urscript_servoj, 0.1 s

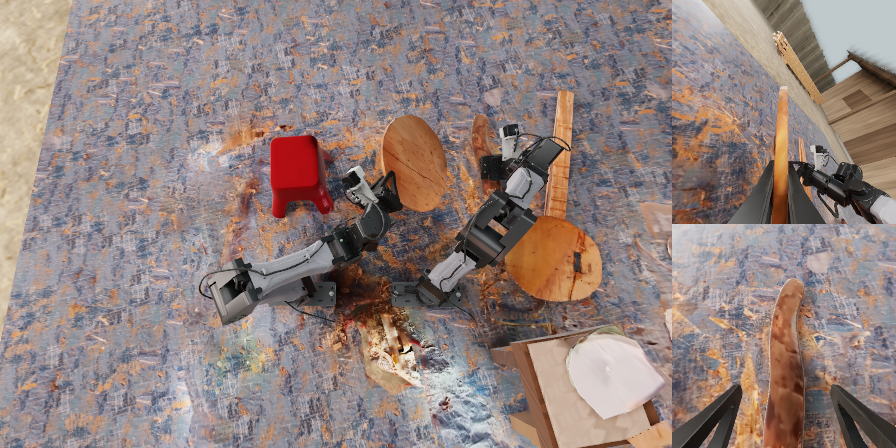R joints -40 104 68 -24 -28 -40, 383 -393 97, 64 8 -76, 12 -99 -1, 88. L joints -63 62 36 15 -44 -60, 258 -64 271, 94 -32 -14, -10 -63 77, 11. Camera -119 2 1122, 29 7 -96, 1 -100 -7
servoj([-0.6957, 1.8167, 1.1949, -0.4216, -0.4874, -0.6918]) # right
rq_move(11) # right
servoj([-1.1038, 1.0821, 0.6301, 0.2540, -0.7643, -1.0414]) # left
rq_move(226) # left

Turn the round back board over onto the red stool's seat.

rq_move(10) # right
servoj([-1.1194, 1.0664, 0.6794, 0.2623, -0.8604, -0.8272]) # left
rq_move(255) # left
